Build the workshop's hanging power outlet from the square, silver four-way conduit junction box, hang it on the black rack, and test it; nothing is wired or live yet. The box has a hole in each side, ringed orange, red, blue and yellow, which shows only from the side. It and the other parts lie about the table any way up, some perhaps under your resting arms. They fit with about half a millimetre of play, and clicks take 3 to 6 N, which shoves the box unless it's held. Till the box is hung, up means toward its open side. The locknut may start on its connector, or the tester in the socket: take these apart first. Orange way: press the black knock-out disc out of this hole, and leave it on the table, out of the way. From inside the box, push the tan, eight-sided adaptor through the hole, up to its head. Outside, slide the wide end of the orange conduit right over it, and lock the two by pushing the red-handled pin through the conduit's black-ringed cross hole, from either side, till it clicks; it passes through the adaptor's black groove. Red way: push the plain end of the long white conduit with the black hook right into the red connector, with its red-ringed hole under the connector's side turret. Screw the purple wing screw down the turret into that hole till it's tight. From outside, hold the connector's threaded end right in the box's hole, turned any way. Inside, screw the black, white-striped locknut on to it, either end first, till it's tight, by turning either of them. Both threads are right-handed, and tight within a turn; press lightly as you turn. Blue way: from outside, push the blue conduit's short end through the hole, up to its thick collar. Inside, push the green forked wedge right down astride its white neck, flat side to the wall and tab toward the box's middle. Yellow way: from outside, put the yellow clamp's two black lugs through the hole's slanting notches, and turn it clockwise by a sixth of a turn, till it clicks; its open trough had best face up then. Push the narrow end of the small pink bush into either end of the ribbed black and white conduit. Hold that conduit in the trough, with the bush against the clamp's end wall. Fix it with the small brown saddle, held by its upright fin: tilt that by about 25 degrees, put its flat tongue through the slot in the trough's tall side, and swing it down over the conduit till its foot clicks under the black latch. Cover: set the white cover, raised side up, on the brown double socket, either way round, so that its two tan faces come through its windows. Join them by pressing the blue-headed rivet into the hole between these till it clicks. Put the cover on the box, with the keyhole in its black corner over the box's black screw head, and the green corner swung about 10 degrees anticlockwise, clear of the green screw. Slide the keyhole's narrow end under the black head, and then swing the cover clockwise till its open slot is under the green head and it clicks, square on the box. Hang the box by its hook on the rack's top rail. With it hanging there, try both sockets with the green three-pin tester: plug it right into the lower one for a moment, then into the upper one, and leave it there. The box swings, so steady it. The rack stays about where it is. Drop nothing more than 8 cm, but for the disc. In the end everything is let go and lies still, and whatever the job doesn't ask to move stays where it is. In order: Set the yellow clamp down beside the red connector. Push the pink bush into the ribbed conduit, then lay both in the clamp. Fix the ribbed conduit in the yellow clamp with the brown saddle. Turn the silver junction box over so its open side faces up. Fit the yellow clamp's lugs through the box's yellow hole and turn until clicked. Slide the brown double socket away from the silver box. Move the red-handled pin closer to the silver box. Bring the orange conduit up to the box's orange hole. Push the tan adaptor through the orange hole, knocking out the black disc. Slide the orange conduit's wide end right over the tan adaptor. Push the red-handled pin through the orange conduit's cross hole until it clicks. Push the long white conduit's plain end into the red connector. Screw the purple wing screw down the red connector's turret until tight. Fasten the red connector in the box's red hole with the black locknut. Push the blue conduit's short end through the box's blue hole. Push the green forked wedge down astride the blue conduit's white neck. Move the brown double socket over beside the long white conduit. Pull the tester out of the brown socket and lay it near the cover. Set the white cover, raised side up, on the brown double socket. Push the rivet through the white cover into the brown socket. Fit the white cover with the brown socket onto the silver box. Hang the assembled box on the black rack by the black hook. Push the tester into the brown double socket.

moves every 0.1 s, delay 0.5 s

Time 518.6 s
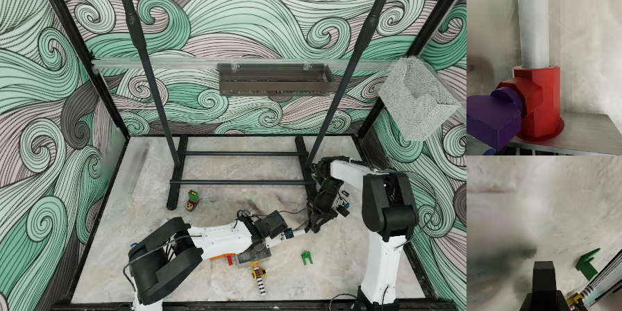C551 R574704329475582449522453414014 L527707316521595522524516404039

L495508496480502499500
L496506497480502498500
L496505497480502498500
L496505497485502499500
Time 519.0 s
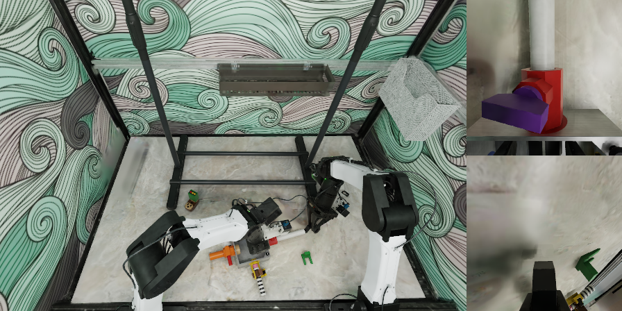C551 R574704329475582449522453414014 L528705317528596507525499403039

L496505496490501500500
L496505496494501501500
L496505498496501501500
L497506500497501501500
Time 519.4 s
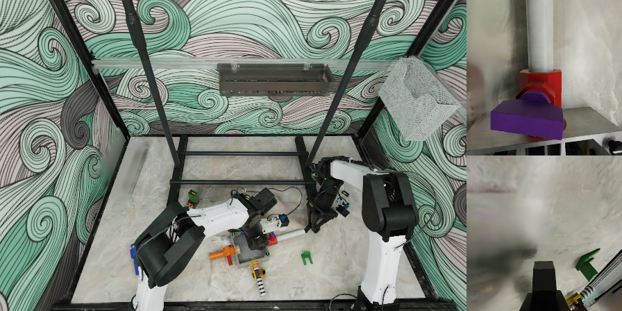C551 R574704329475582449522453414014 L528705317532594489524481405039

L497506501
L497505502
L497503503
L499501502
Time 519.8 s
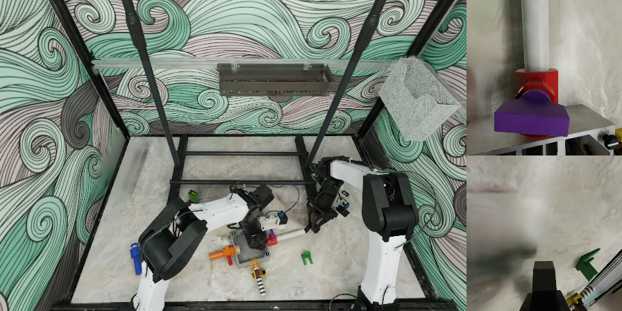C551 R574704329475582449522453414014 L528705316533592481522472407039

hold
hold
hold
L499501499
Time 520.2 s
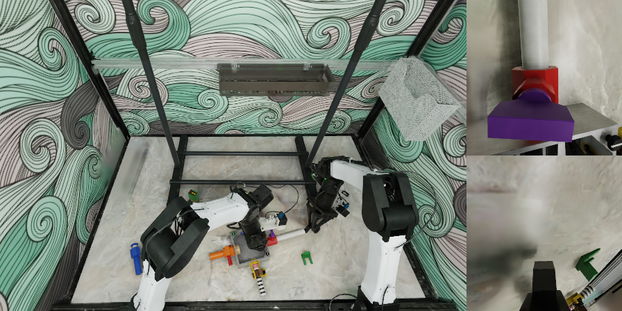C551 R574704329475582449522453414014 L527707316533592478522470407039

L498501497500499501500
L498501498500499501461
L498501498500499501461
L498501498500499501471
L498501498500499501471
L498501498500499501471
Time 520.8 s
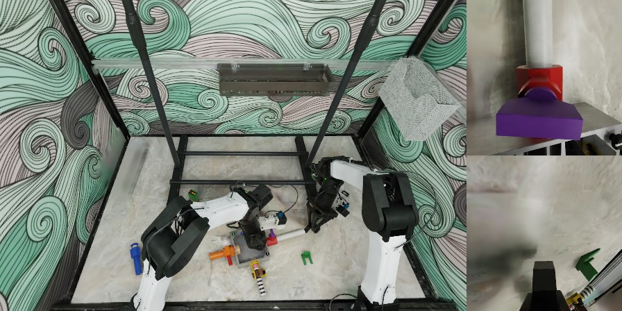C551 R574704329475582449522453414014 L527707316533592478522470407039

L498501498
L498501499
L498501499
L498501499
L498501499
L498500500
L498500500
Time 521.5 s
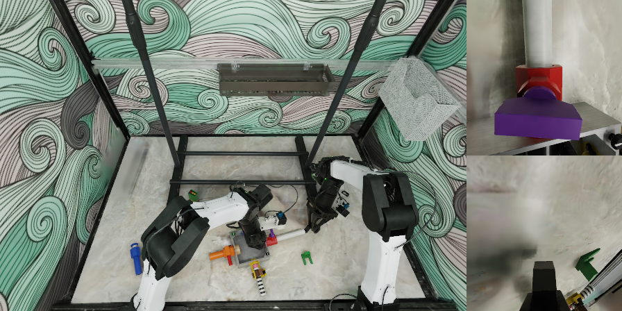C551 R574704329475582449522453414014 L527707316532592478522470407030

L498500500
L498500500
L498500500
hold
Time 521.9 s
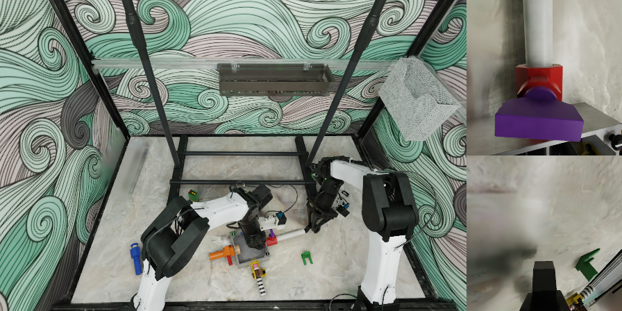C551 R574704329475582449522453414014 L527707316533592478523470407030

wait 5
L500499500504500501490
L502499499507500501490
L502499500511500502490
L503499501513500503490
L502499501514500503490
L502499501514499503490
L502499502514499502490
L502499502513499502490
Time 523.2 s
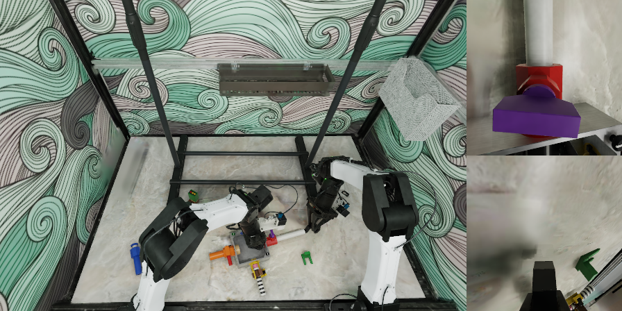C551 R575704329475582449522453414014 L527707316532593482523474406030

L502499502513499502490
L502499502513499503490
L502499501514499503490
L502498501514499503490
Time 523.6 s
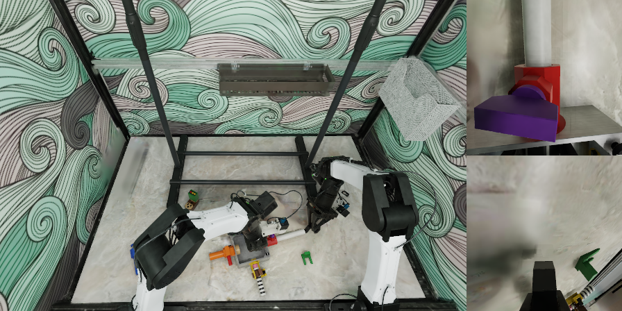C551 R575704329475582449522453415014 L527707316529596496524489404030

L502499501514499502490
L502499501513499502490
L502498501509499501490
L503498501505500501490
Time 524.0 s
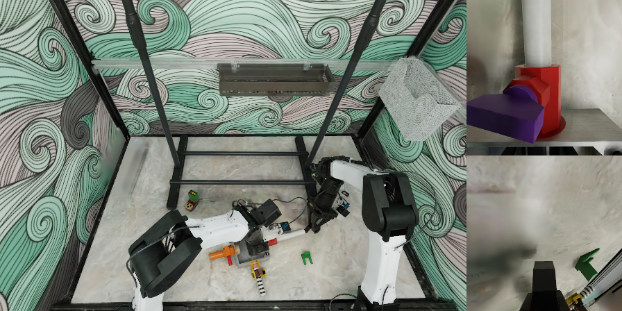C551 R575704329475582448522453415014 L527707316525596509524503403030

L503499500
L503499500
L503499500
L503499500
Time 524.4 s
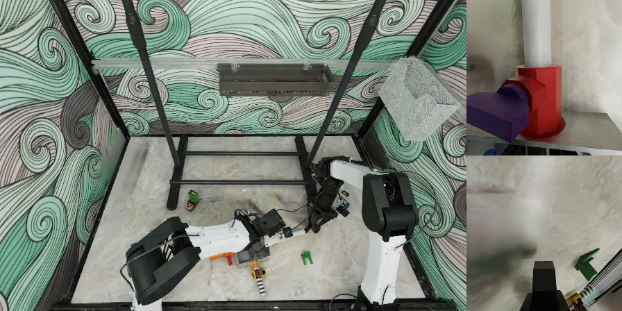C551 R575704329475582448522453415014 L527707316522595523524517404030

L503499500
L503499500
L502499500
L502499500
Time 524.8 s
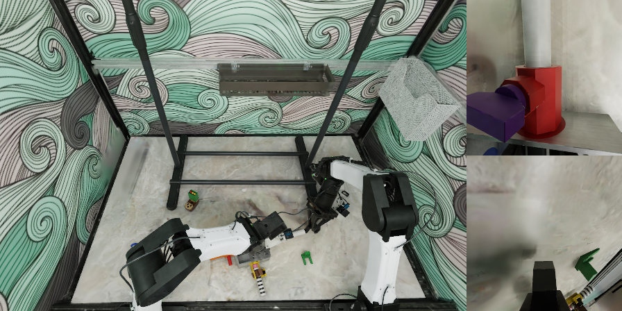C551 R575704329475582448522453415014 L527707316521594525524520405030

L502499500
L502499500
L502499500
L502499500
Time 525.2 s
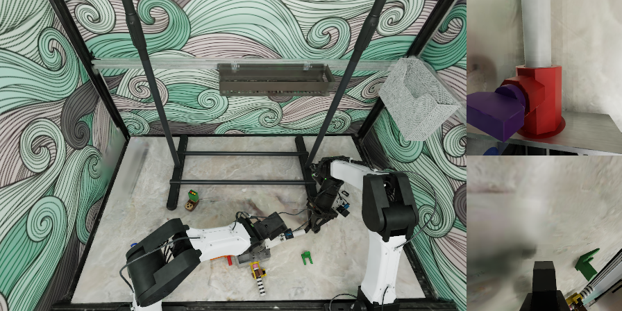C551 R575704329475582448522453415014 L527707316521594525524520405030

L502499500
L502499500
L502499500
L502499500
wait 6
R499500499 L500499500
L498500500
L498500500500500500514
L498500500500500501510
L498500500500500501509
hold
hold
L502499501
L502499501
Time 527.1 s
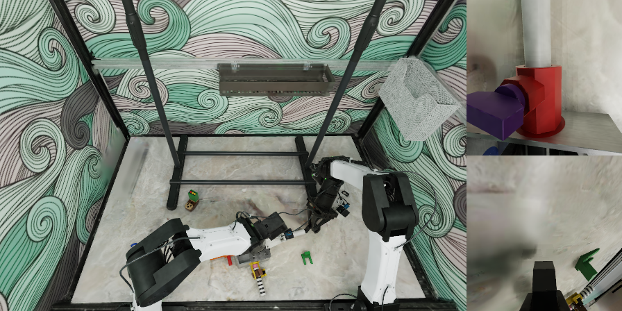C551 R575704329475582448522453415014 L527707316520595525524520405035

L502499501
L502499501
L502499501
L499499502494499497500
